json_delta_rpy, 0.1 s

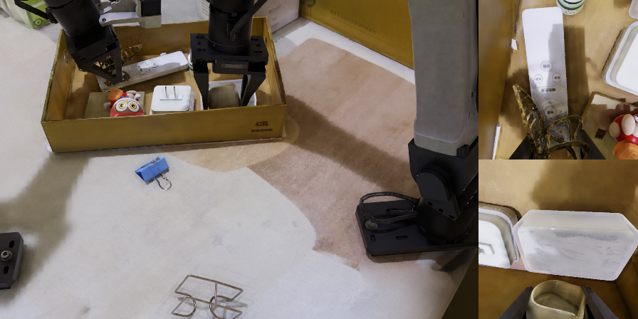R 212 -56 51, -21 12 -97, 0 -99 -12, 51. L 316 113 42, 7 -26 -96, -97 -25 0, 41. Camera -328 -29 566, 64 -6 -77, -9 -100 -1

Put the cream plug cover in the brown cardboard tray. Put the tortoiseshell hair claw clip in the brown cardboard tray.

{"right": {"rotation": {"roll": -0.1, "pitch": 0.1, "yaw": 0.0}, "grip": 0.69}, "left": {"rotation": {"roll": -0.2, "pitch": 0.0, "yaw": 0.0}, "grip": 0.58}}
